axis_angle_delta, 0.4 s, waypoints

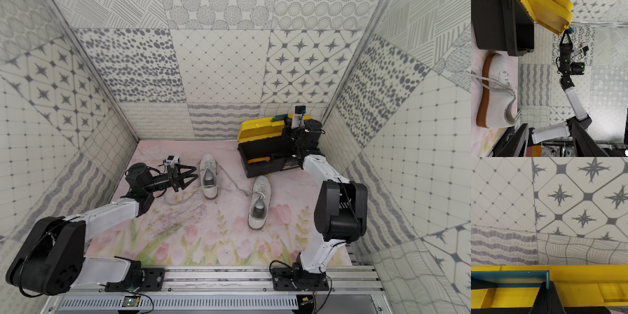R 573 -301 312, 97 23 -6, 23 -97 -1, 3. L 328 101 241, 35 -94 -2, 4 -1 100, 47. Camera -43 -61 800, 63 -1 -78, 0 -100 1

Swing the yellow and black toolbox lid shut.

right position: -4.6 -0.8 -2.2; rotation: 0.32 -0.95 -0.01 3.1; gripper: 0.0
left position: 0.0 0.0 0.0; gripper: 4.8
